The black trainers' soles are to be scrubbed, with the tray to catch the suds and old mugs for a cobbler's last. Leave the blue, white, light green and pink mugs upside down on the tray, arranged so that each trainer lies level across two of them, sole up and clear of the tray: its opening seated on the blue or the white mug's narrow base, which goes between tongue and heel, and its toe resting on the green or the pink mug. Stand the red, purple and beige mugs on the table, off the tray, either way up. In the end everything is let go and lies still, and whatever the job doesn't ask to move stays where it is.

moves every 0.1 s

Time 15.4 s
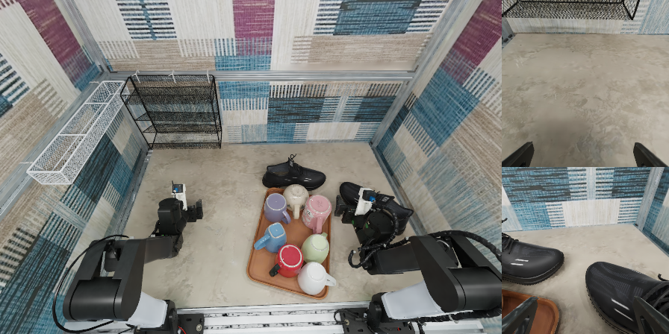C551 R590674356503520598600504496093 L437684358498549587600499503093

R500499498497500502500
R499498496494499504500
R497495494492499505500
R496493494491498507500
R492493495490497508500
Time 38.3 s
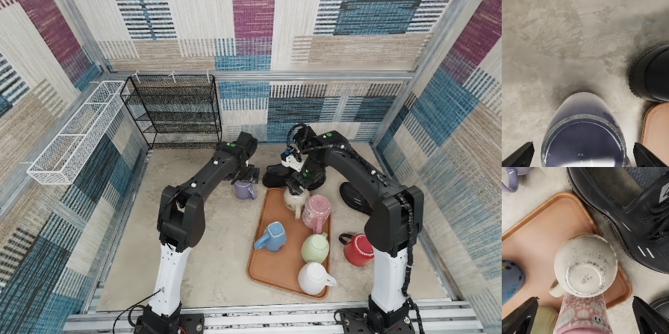C551 R543667363489599511574500568092 L490678379507595531599498486092

L500504500
hold
hold
hold
L501498501
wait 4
L500498501
hold
hold
hold
R499512503501500500500 L499490497500500501500
R498524506502500501500 L498482494499500501500
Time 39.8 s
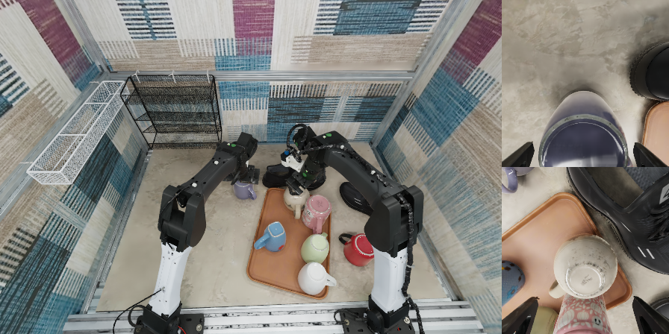C551 R543668363489599511574500568092 L490678378506595530599498486092

R499531505 L495470491499499502500
R498529505 L492463489499499503500
R496520508504500502500 L494458492502499503500
R496515508504500502500 L496455496505499502500
R497513506503500501500 L497469496505499502500
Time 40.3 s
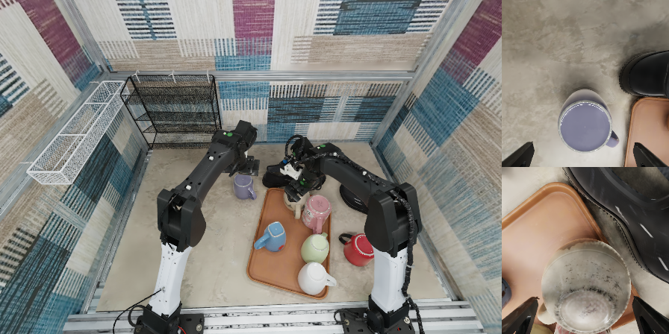C551 R543679363489599511574500568092 L490664379507594533599498486092

R498514502501500500500 L497482495503499502500
R499511501 L497492494
R500508501 L497492495
R501506501 L497491496
R501506501 L497491496
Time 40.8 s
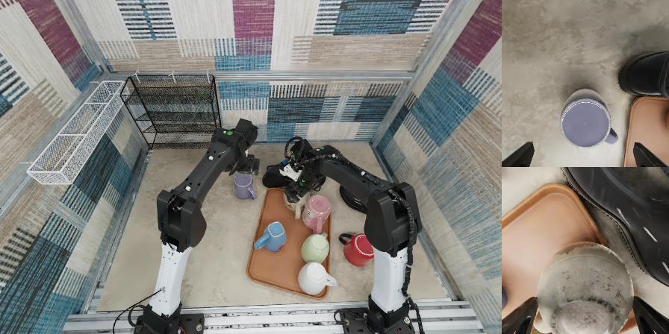C551 R543680363489599512574500568092 L489663378505594533599499486092

R500506500 L498491496
R500506500 L498492497
R500505500 L499492499
R501505500 L499495500
R501505500500500500460
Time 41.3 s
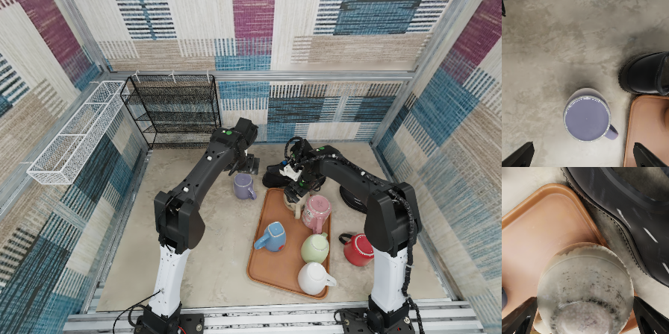C551 R543681363489599512574500568092 L489661377504594535599500486092

R501505500500500500460
R501505500500500500460
R500505500499500499460
R500505500499500499460
R500505500
R501505500
R501505500
R501505500
R501505500
R501505500
R501505500
R500505500
R500505500
R501505500
R501505500
R501505500
R501505500
R501498499
R501492498
R501489498
R502485497498500499490
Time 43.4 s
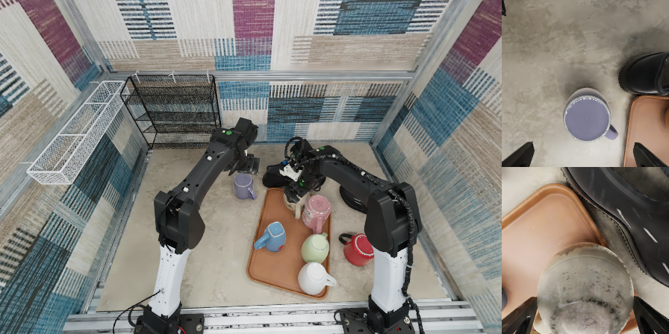C551 R543681363489599512574500568092 L489661377504594535599500487092

R503481497
R503478497
R502474496
R501470497
R501467498
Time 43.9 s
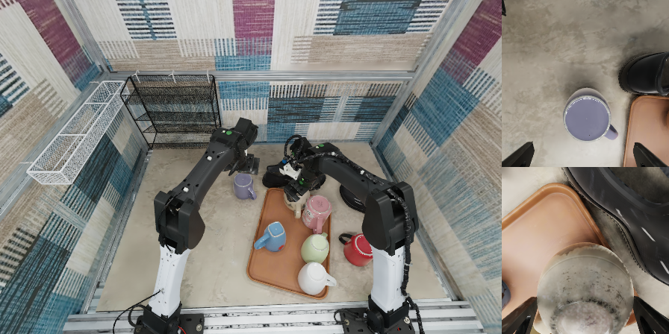C551 R543679363490599510574501568092 L489661377504594535599500487092

R501467498
R502468497
R502469498
R502468498
R501468498
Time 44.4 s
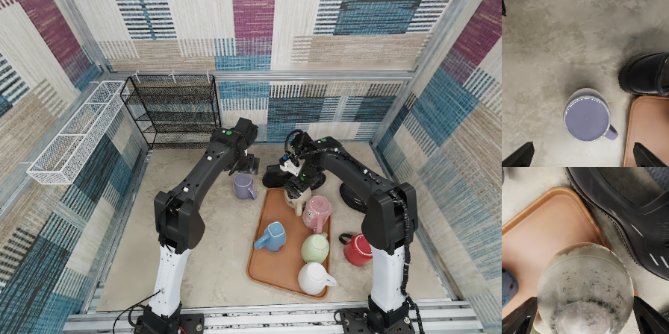C551 R543674363490599509574501568092 L489661377505594535599500487092

R501468498
R502469498
R502469497
R502469497
R502469497
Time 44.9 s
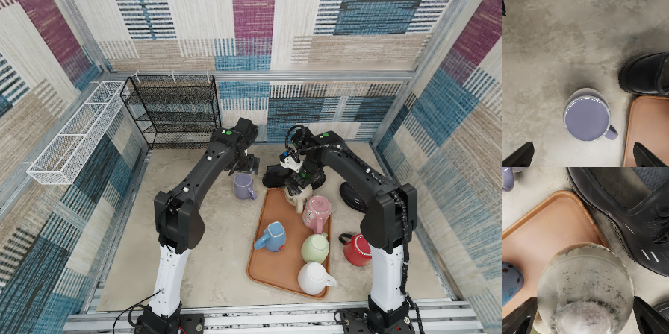C551 R543669363490599509574501568092 L489661377505594535599500487092

R502469497
R502470497
R502470497
R502470496
R502470496
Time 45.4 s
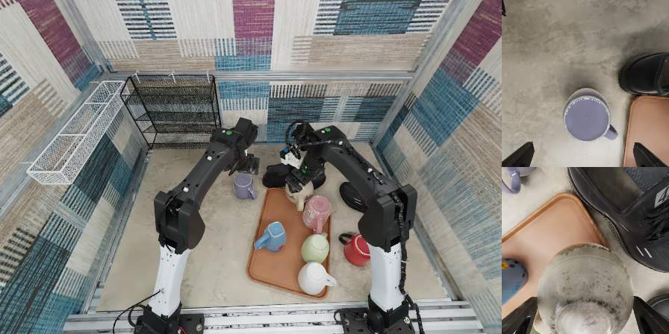C551 R543664364490599508574501568092 L489661377505594535599500487092

R502469496
R503469496
R503469496
R503469496502500500490
R501469496501501501490
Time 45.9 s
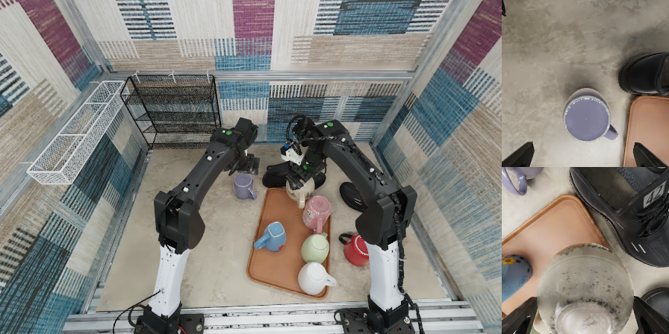C551 R543660363491599508574502568092 L489661377505594535599500487092

R500468496501501502490
R504459496504506508490 L508498482496507502500
R508449496506511513490 L517496465493515504500
R531445485506516513490 L528491441490525506500
R555437475507520511490 L536482423489533506500
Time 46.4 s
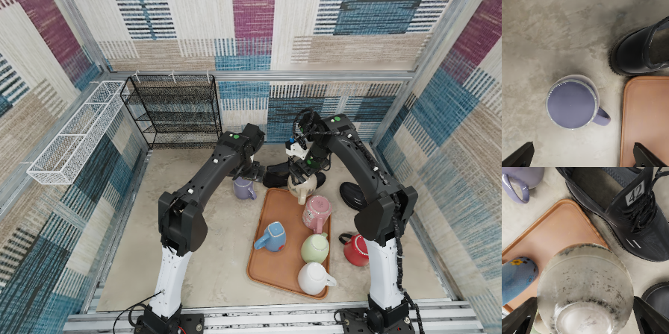C551 R547655364486599507580507560092 L495664368505596526596503473092

R573441461506522507490 L537471416491537504500
R581451453505523503490 L535465417494538502500
R580471448501522499490 L533469420496538501500
R575485451500522497490 L533475422497539501500
R573493455502521495490 L531487432498536500500
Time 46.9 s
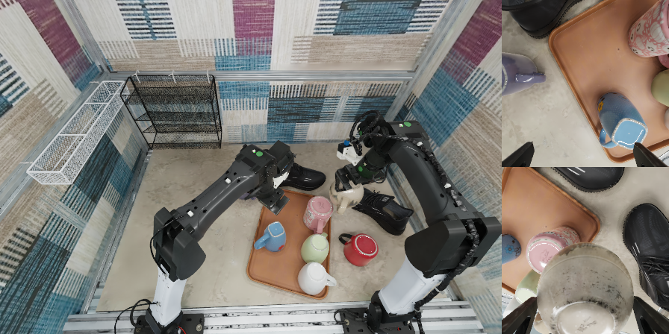C551 R581648347489599507595508531092 L513656338512598515572502431092

R573495457504521493490 L528494442499532499500
R574495459508522491490 L513506460499521499500
R574496460510522489490 L504513475499513500500
R571500462512523489490 L499507488500506499500
R569502464513525489490 L501496497502503498500
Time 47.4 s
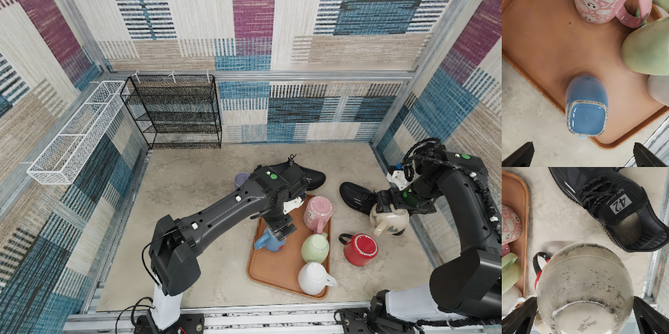C551 R609654331499600509600501499092 L517663323511599507555500416092

R562509465513530490490 L502488500503502496500
R558514467514534492490 L500487500503502497500
R547519469513534493490 L499487499502502497500
R541522472513534494490 L498488498502502498500
R527522478511527495490 L498489498
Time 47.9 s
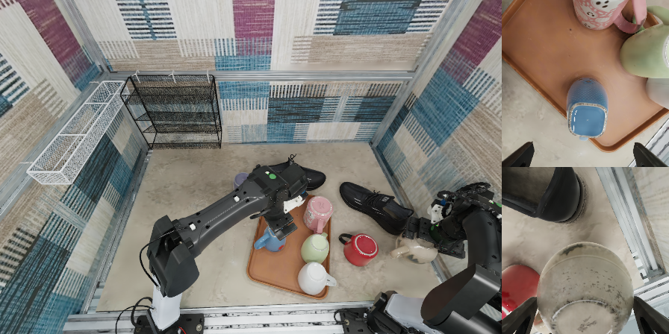C551 R630670310508599511587498451092 L518661324514599509554500416092

R519522483509520496490 L498493498
R511515493507512496490 L499497498
R507510499506507496490 L499501499
R503503503505503496490 L499501499
R501501502504502497490
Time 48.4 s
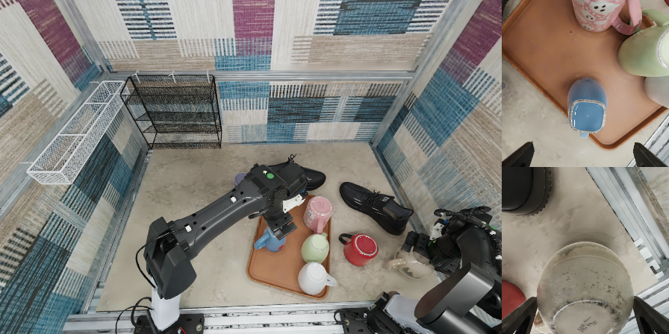C551 R632681304508599510580499440092 L518660324515598510553501415092

R501499503504502498490
R501498502503502499490
R500498502502502499490
R500498502
R500498502
R501498501
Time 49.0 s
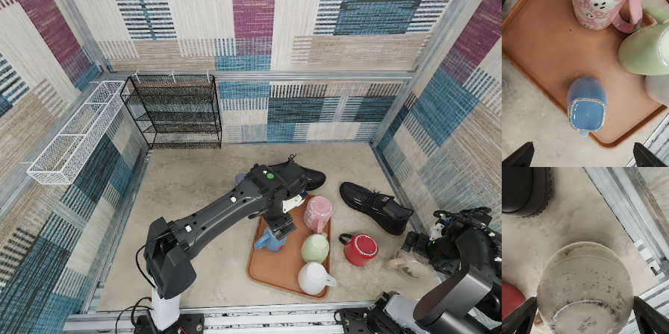C551 R632681304509599511580499439092 L517660324514599509553500415092

R501498501
R501498502
R501498502502500499514
R501498502
R501498502
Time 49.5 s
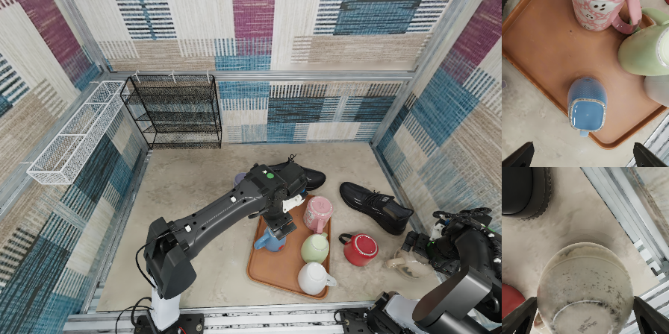C551 R632681304510599512579499439093 L517659324514598510553501415092

R500498501
R500498501
R500498501
R500498501
R500498501
R500498501
R500498501
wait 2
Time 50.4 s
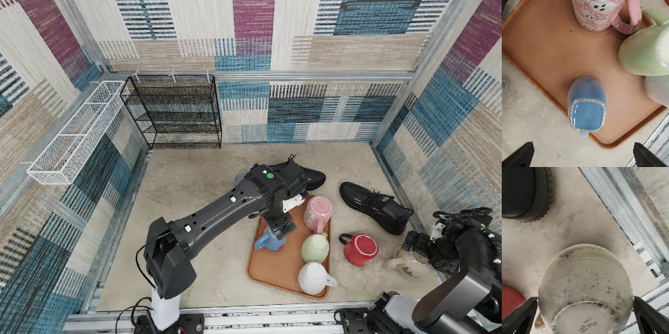C551 R632681305510599513579500439093 L517660324514598510553500415092

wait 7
R498494498 L505511501500500499500
R497488496498501501500 L509522503501500498500
R495479495498500502500 L510535504
R494473495498499502500 L508543503
R498464509503492497500 L505539502
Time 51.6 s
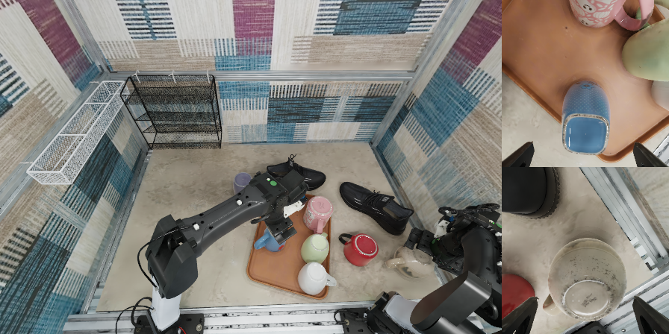C551 R631674304509599513580501440093 L519669324514599509553500415092

R503457521507485492500 L503531501500500500500
R505459528508483490500 L503518501
R504465529507483491500 L503509502
R501482518504488494500 L501506500
R501493509501493497500 L499506499
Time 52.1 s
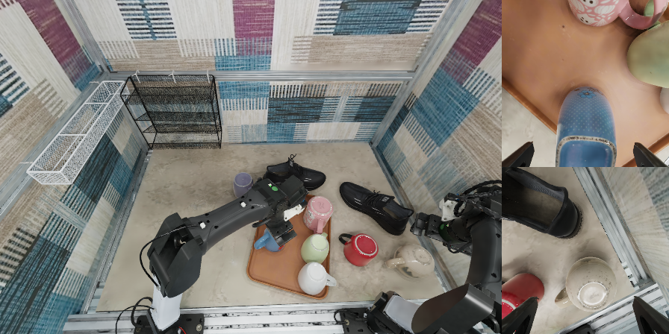C551 R632660313516595526589497455093 L520674325515598510553501415092

R501501503499497499500 L498506498
R502501503 L498506498
R502500503 L498505498499500500460
R503500504 L499502499500500500460
R503500503 L500501499500500500460
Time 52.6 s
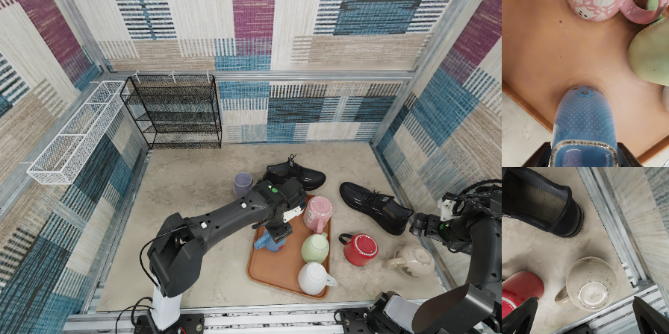C551 R632660313515596525590497456093 L519676324514599509552500415060

R503500502 L500499500500500499460
R503500502 L500499500500500500460
R503500501 L500499500500500500460
R503499501 L500499501500499500460
R502499501 L500499500
R502500501
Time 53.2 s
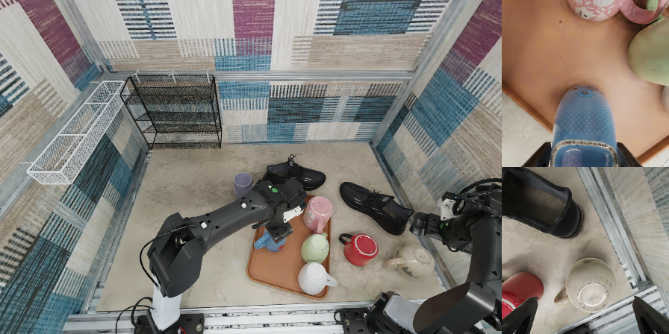C551 R632660314515596525590497457093 L519676324514599509552500415060

hold
hold
hold
hold
hold
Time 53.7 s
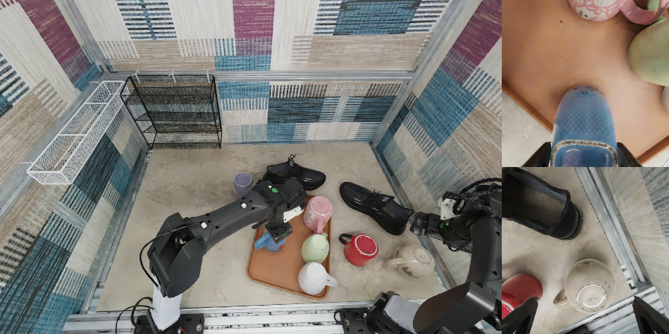C551 R633660314516595525590496457093 L519676324514599509553500415060

L498493499
L497486498499501501490
L494480493498506502490
L493474490497511503490
L495472488497529502490
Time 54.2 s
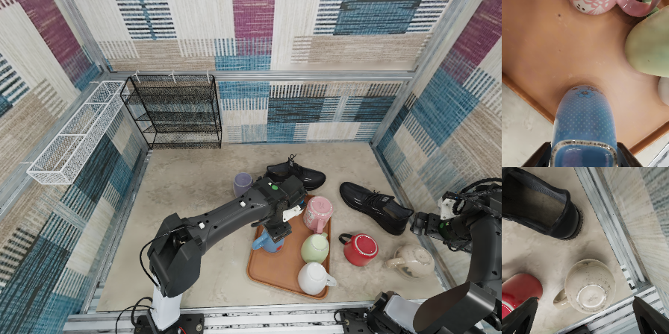C551 R633660314516595525590496457093 L518673323512599506552500414060

L497472487497545500490
L502475493501555497490
L505480500504560495490
L507491506505546495490
L506499512505531495490
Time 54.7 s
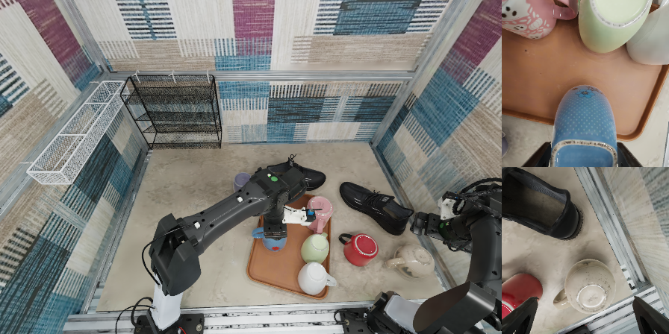C551 R633660314516595525590496457093 L519666321515599500496500400060

L504508510503517496490
L504513507502510496490
L503517503500507497490
L501517500499505498490
L500514499499504498490
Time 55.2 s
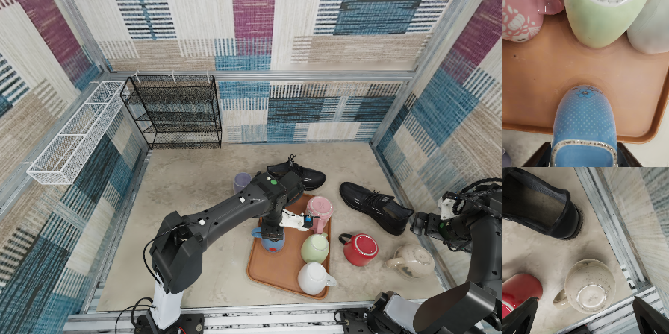C551 R633660314516595525590496457093 L518672322514599499487501401060

L498513498498503499490
L499507499498503499490
L501501501499503498490
L502499502500502497490
L502498502500502497490
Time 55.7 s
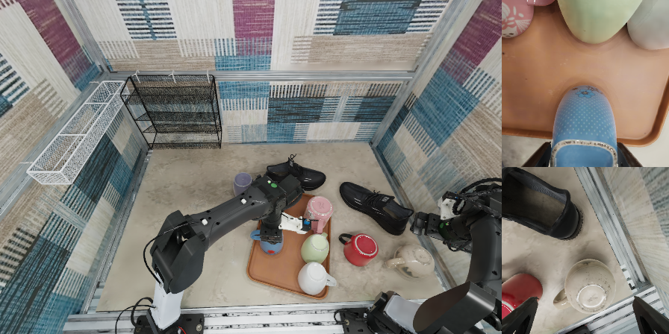C551 R633660314516595525590496457093 L517675321513599498486500401060

R482500499496487501500 L501498501499502497490
R464499498491475503500 L501498501499502497490
R444497497487458504500 L501498501499502498490
R434493494486448504500
R432487495488443504500 L501498499500501499534
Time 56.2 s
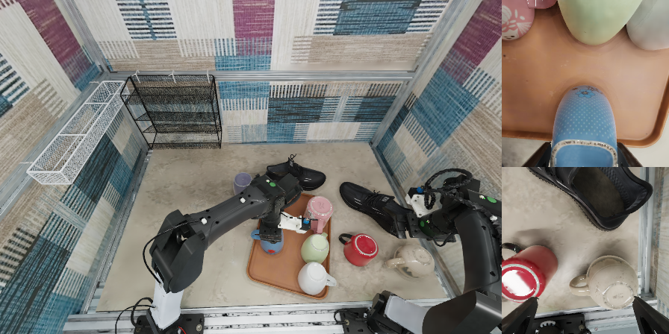C551 R616660316504598518600496499093 L518675322515599497485499401061

R434485495490443504500 L501498499500501499534
R436486494492442504500 L498488498500500500530
R437487493493442505500 L494478497499500502510
R439488492494442505500 L483469498
R440487492495442505500 L474464498498500503500
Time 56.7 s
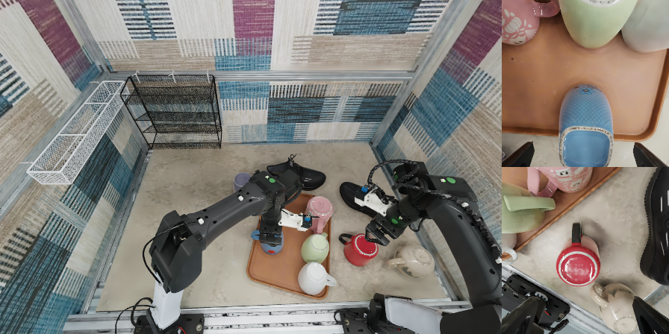C551 R590656317491599508572501570093 L517670322516599496484499401092

R441487492497442505500 L452469500497498504500
R442488491498442504500 L439471502497496504500
R444490491500441504500 L430476503498494504500
R445491492502441503500 L427484500497493505500
R448498493504445503500 L438492496497494505500
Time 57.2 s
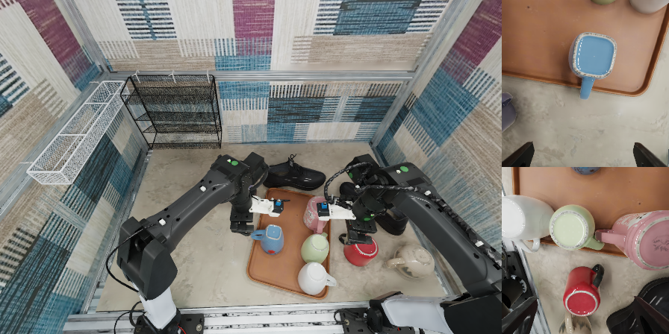C551 R566654317486599499501501600093 L494660326515599496494497400092

R449503495505449503500 L449496495497494504500
R465513493502464503500 L470498494498497503500
R480520491498478502500 L484499494498500503500
R493516492497490501500 L494500493498501503500
R498509493497495500500 L495501493498501503500
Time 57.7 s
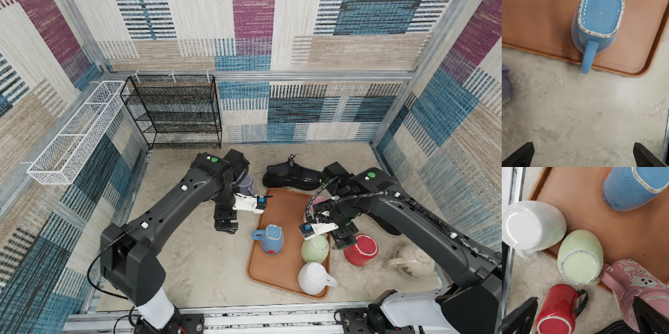C551 R554660315486599496465499593093 L485659327514599497499497400092

R498502495498497501500 L496501494
R500500494497498501500 L496501494
R501501493497499500500 L496501495
R501501492496499500500 L497501496
R502501492496499500500 L498501497
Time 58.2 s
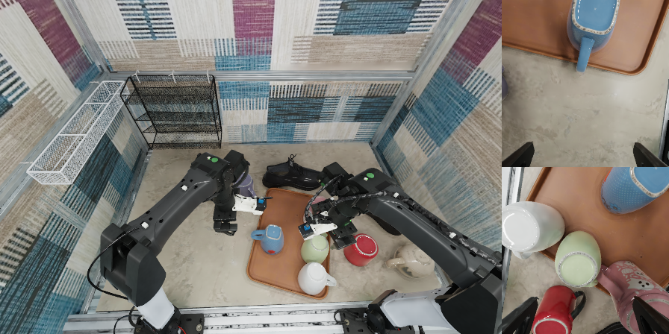C551 R554660315485599497463498593093 L484659325513599495498495400092

R502500493497499500500 L498501498
R502500495
R501500497
hold
hold
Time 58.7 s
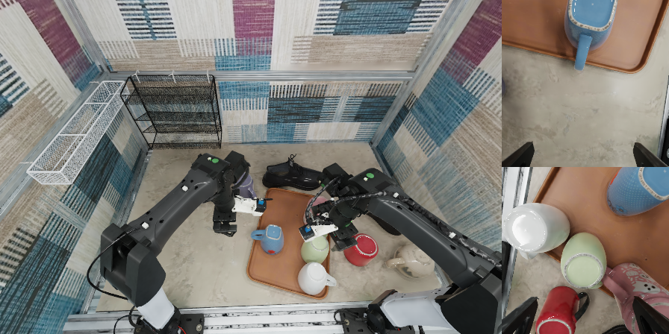C551 R554660314485599494462500593093 L483660325511599495498495400092

hold
hold
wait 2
R498511501501491501500
R495522502503481501500
R494533503503482501500
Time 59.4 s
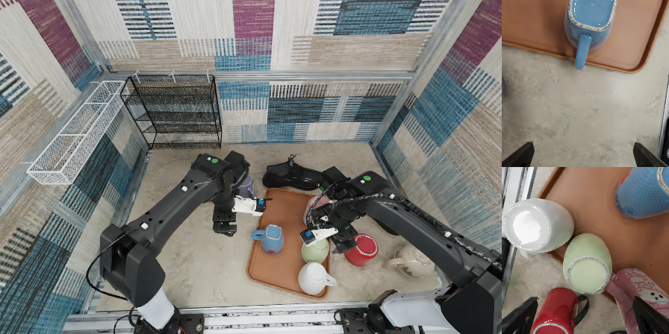C551 R554663312486599492457501590093 L483660325512599495498495400092

R491536507504487502500
R492532506503493502500
R494526504502496501500
R495515504502497501500
R495507504502498501500
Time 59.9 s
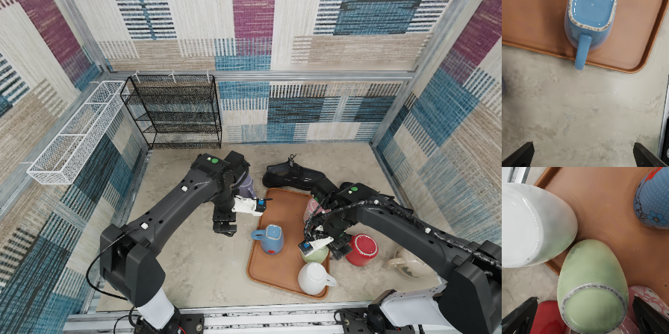C551 R554675311487599489448502585093 L483660325512599495498495400092

R495503505502499501500
R496502504
R497502503
R497502502
R498501502501499501460
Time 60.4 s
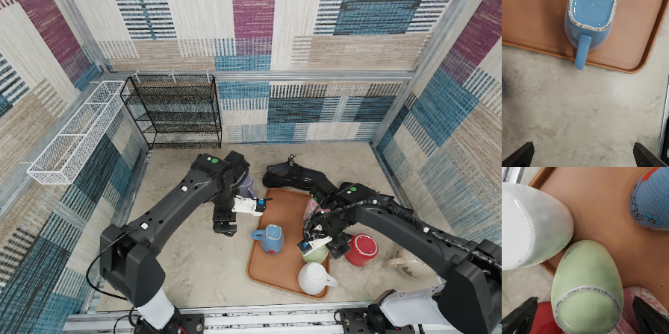C551 R553675312487599490447501585093 L483660325512599495498495400092

R499501501501499501460
R500500500500500500460
R500500500500500500460
R500500500500500500460
R500500500500500500460
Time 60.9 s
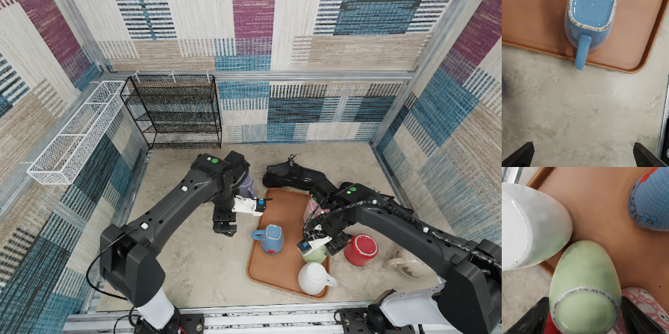C551 R553676312486599491447501585069 L483660325512599495498495400092

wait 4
R501495499
R501490498
R501487498
R502483497499500499490
R502479497
R500477500
R500477501
R500478501
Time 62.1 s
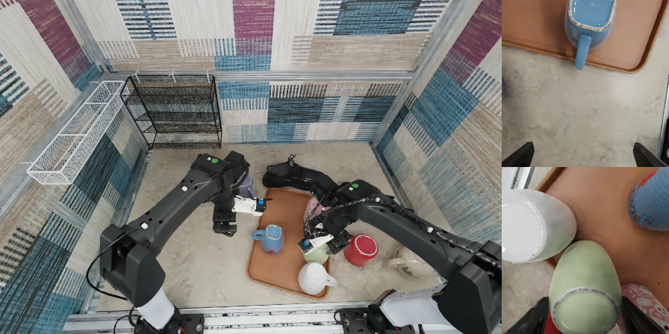C551 R553672312487599489447502585069 L483660325512599495498495400092

R500478500
R500478500
R500478500
R501478500
R501477500
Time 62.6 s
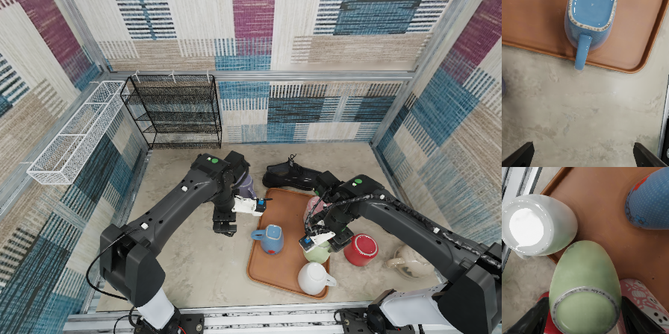C551 R553667312487599489447503585069 L483660325512599495498495400092

R501477499
R501476499
R502475498
R502472497500500500490
R503471496
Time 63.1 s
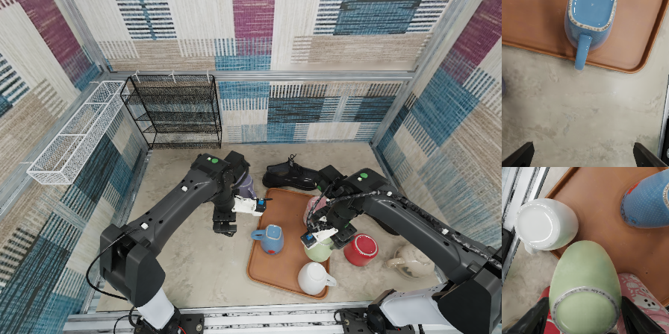C551 R553660312487599489447502585069 L483660325512599495498495400092

R503469496499502499490
R503469497499503499490
R495463506502517501490
R488458516506531504490
R474455530507544507490
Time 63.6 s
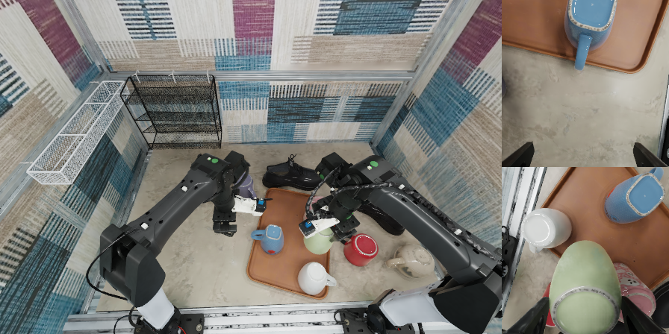C551 R552651314485599493455500589069 L483660325512599495498495400092

R464455541507551510490
R456467554503555510490
R453478563501558510490
R456492571499560508490
R460500575499562507490
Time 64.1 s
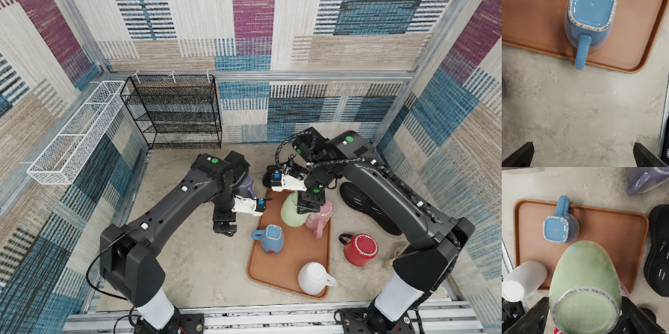C551 R533644335479598505521499598069 L483660325512599495498495400092

R472511577501562505490
R482518578502562503490
R490526573504553502490
R494531570506545502490
R500529551506531501490
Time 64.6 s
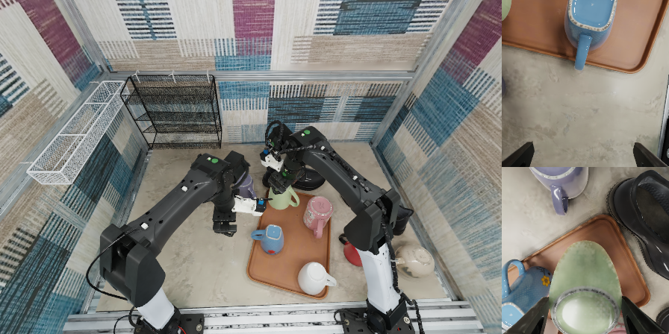C551 R525660357488599510571502571069 L483660325512599495498495400092

R502523535506520501490
R501511522507511502490
R501507515507507502490
R501504512507505503490
R501500512508505503490
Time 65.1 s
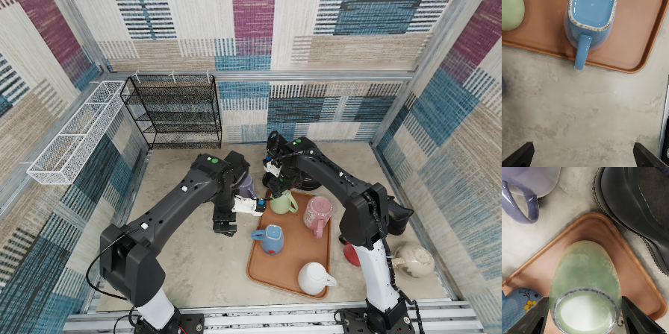C551 R527675361493600507580501560069 L483660325512599495498495400092

R502494510508504503490
R503497508506504501490
R503496509506504501490
R502496509505504501490
R502496509505504501490
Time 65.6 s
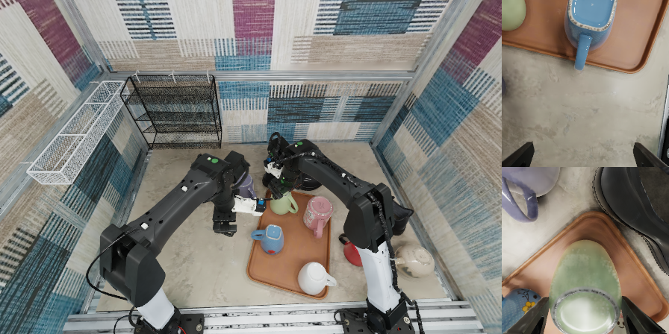C551 R528675361492599508580501560069 L483660325512599495498495400092

R502496509505504500490
R502496510505504500490
R503496510504504500490
R502495509504503501490
R501495508504502501490
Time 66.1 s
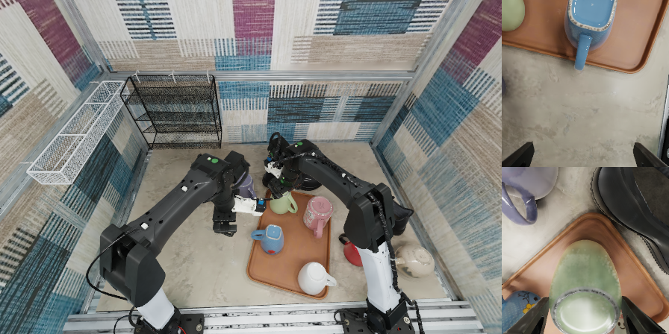C551 R527676361492599510581501558069 L483660325512599495498495400092

R500496506503501500524
R501496505503500500524
R501495503502500500522
R501496500500500500505
R501496497
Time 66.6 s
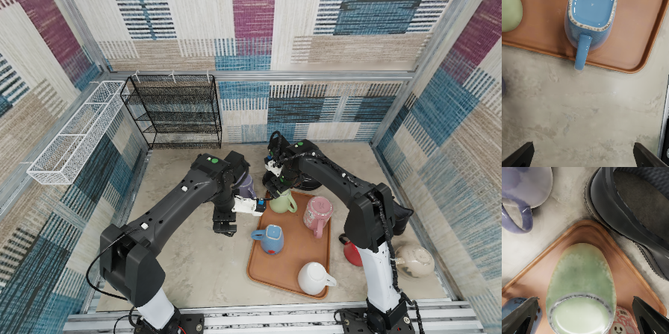C551 R527675364492599513582499557092 L483660325512599495498495400092

R500496497
R500496497
R502487494498499500500 L513497492499498501500
R504477492498499499500 L527495484497496503500
R512466491497500501500 L547492473496493504500
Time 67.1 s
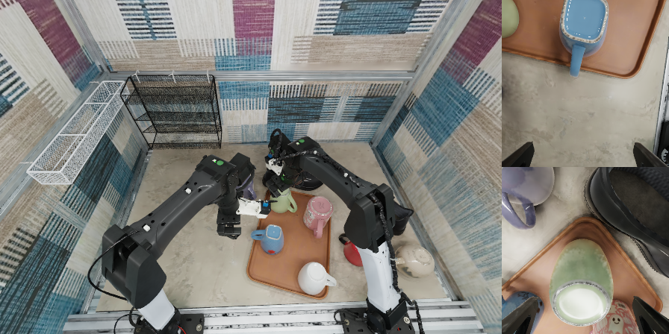C551 R528671363492599512582499557092 L489658321511599494498494400092

R520461490496500502500 L558490469496489506500
R541461490496504504500 L563493467498486506500
R556458491498506505500 L563494466500484506500
R567459490500508506500 L562494467503481504500
R570465489501509507500 L563494469505479502500
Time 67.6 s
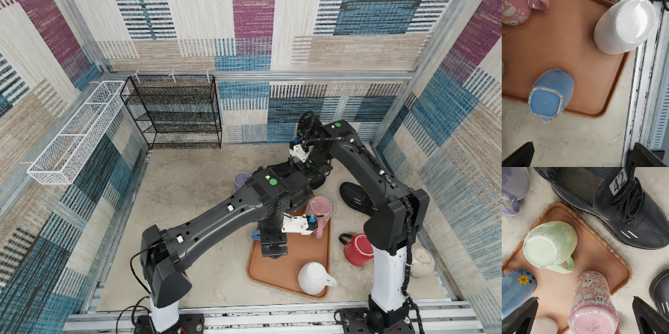C551 R545657363490599513588503548092 L515654307510599494505493400092

R567474487502509506500 L565496470506475499500
R563481488503509506500 L567498472507472496500
R552486489504508505500 L563505475507473494500
R541488492504506504500 L560511479506475492500
R520494496503502503500 L539521489505481495500
